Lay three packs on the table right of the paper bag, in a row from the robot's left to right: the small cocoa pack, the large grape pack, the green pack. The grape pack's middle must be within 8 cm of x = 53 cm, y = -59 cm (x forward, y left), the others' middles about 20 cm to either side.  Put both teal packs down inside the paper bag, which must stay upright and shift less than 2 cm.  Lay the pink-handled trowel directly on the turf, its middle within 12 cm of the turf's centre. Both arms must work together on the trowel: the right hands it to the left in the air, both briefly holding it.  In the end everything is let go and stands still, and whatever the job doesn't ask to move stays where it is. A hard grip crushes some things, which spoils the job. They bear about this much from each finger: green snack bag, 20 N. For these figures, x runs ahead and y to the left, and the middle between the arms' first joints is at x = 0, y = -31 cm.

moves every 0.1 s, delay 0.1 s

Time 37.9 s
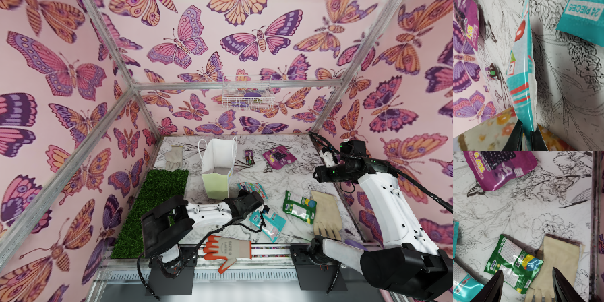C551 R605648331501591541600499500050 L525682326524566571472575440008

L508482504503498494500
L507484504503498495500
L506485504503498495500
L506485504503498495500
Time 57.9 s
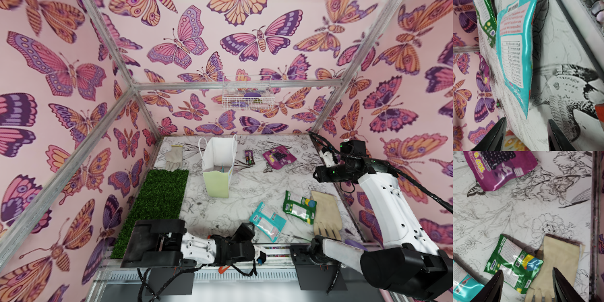C551 R605648331501591541600499500050 L527689289556554562463584461044

hold
hold
hold
L503502503
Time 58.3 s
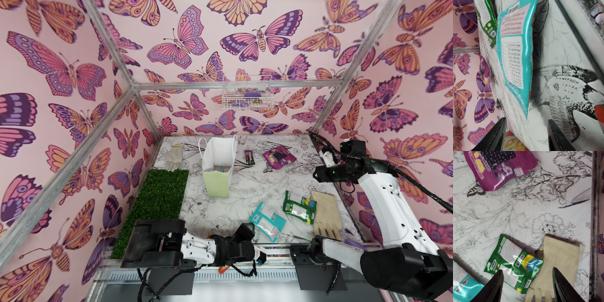C551 R605648331501591541600499500050 L527689288557554562463584461044

L505503506
L507503509
L510501510
L513498512
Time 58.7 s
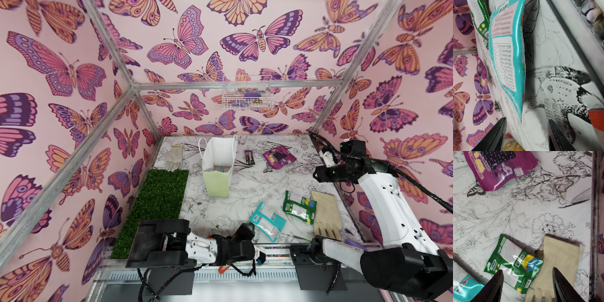C551 R605648331501591541600499500050 L527692289556556562460583461044

L516496512
L519494514500500497500
L520494514501500496500
L520495515501500497500
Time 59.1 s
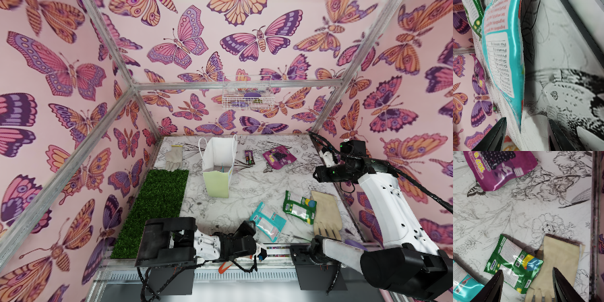C551 R605648331501591541600499500050 L530693293555556562460583461044

L520496514500500497500
L519496515
L518498515
L514497511500500498495
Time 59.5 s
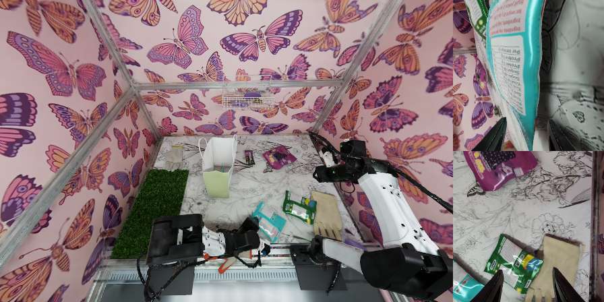C551 R605648331501591541600499500050 L534694297556555562462584461044

L510497506500501499495
L506497503500501499492
L506495504500500499492
L505495504500499499492
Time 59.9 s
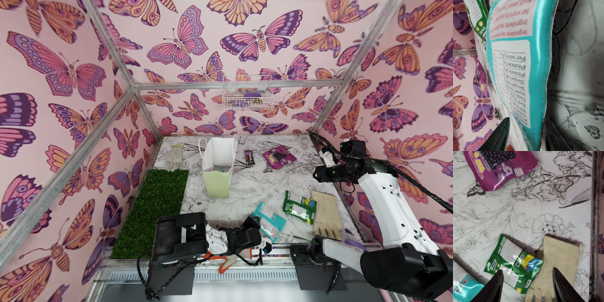C551 R605648331501591541600499500050 L536694297557555561461583461033

L505494504500499498492
L505493505500499498492
L505492505500499498492
L504489505500499499492
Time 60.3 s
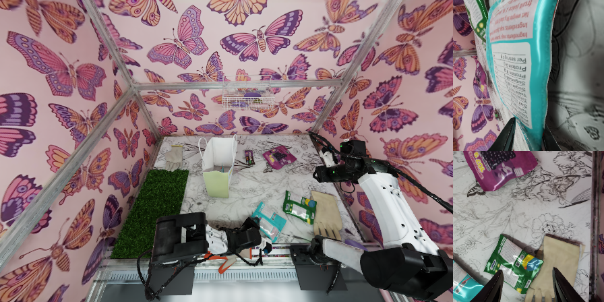C551 R605648331501591541600499500050 L536694297557555561461583461023

L504485505500499499492
L503476504500499498492
L502467502500499498492
L503460502501499497493
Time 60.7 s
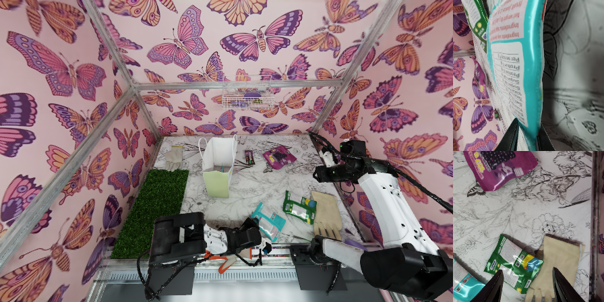C551 R605648331501591541600499500050 L535693297556557560458582461015

L504456501501498496493
L504456501501498496494
L502457501501498496495
L502466502501498497495
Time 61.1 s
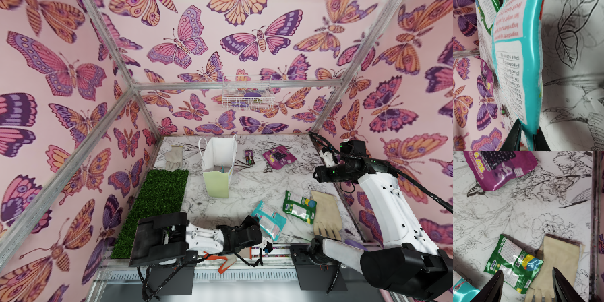C551 R605648331501591541600499500050 L534684296556557560459582461011

L503475503501497496495
L504481504501497496495
L505482504501497496506
L506481504501497495500
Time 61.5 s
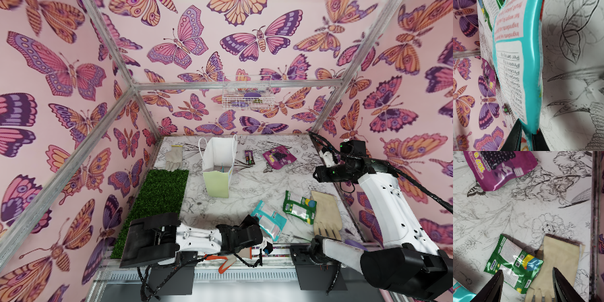C551 R605648331501591541600499500050 L533682296555558560457581461011

L507480505501497494500
L508478505501497493500
L509478505501497493500
L509478505502497493500
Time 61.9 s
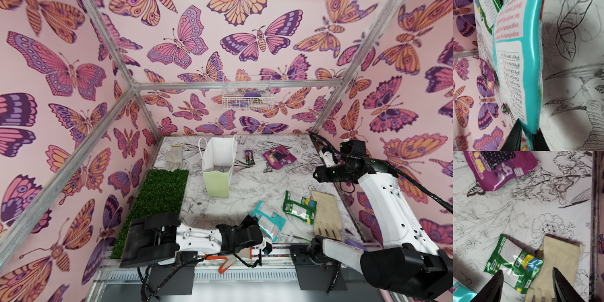C551 R605648331501591541600499500050 L533683296555559560456581461011

L509478505502497493500
L509477505502497492500
L509478505501497492500
L509478505501497492500
L500500500500500500500
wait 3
L501497501
L501497501
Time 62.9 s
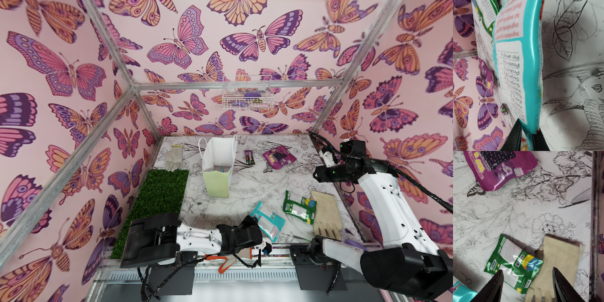C551 R605648331501591541600499500050 L533683296554559559455580461011

L504491502501499497500
L508480504501497493500
L510474506502497491500
L510475506502497492500
L510475506502497492500
L510475506502497492500
L509476505501497492500
L508477505501497492500
L507480505501497493500
L505485504501497494500
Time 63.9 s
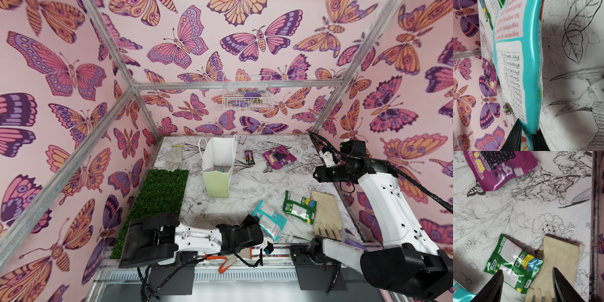C551 R605648331501591541600499500050 L534681296556557560458582461011

L505486504501497495500
L505487504501497495500
L505487503500498495500
L505487503500498495500
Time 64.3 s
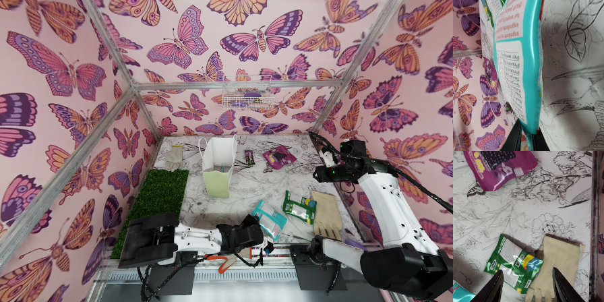C551 R605648331501591541600499500050 L534681296555557561458582461011

L505487503500498495500
L505487503500498495500
L505487503500498495500
L505487503500498495500
L505488502500498495500
L503491502500499497500
L501496501
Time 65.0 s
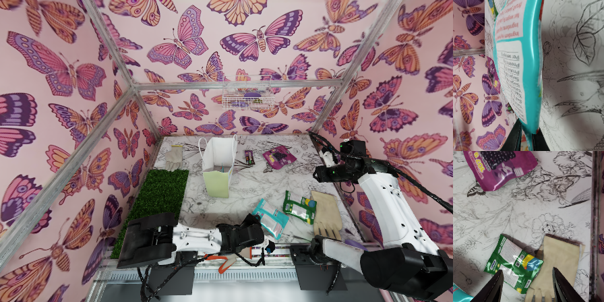C551 R605648331501591541600499500050 L535678297557555561461583461011

hold
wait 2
L490494500495493497500
L480489499490486495500
L474476498487482490500
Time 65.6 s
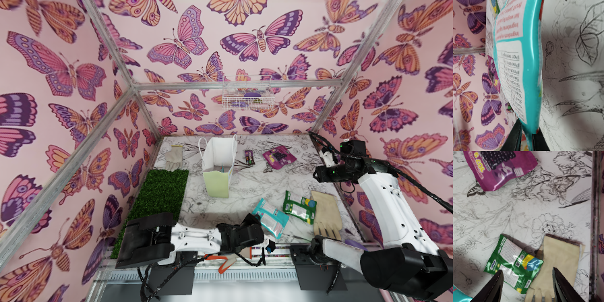C551 R605648331501591541600499500050 L533676297555556562465583456011

L473469497486480488500
L473465496486480487500
L472465496486479487500
L470466496486479487500
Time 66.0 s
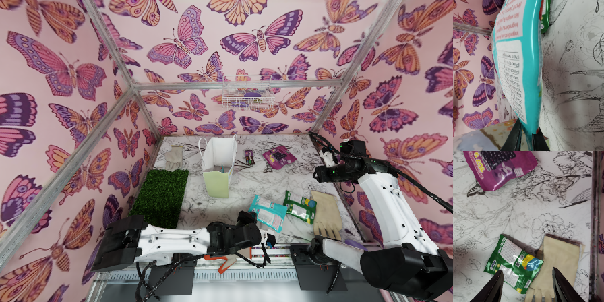C551 R605648331501591541600499500050 L528661295554554565490580441011

L469466497486479487500
L469467498487480487500
L470466498487480487500
L470467498488481487500
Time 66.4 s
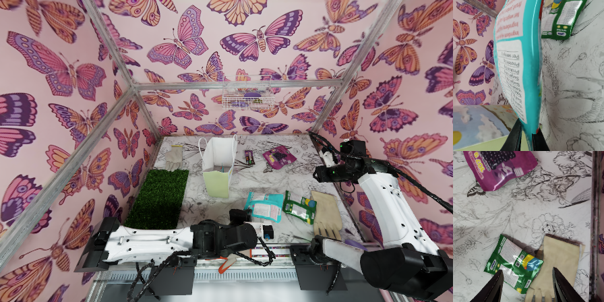C551 R605648331501591541600499500050 L521646294552553567516571431011

L470468498488481488500
L470469499489482488500
L470469500489482488500
L470469502489482488500
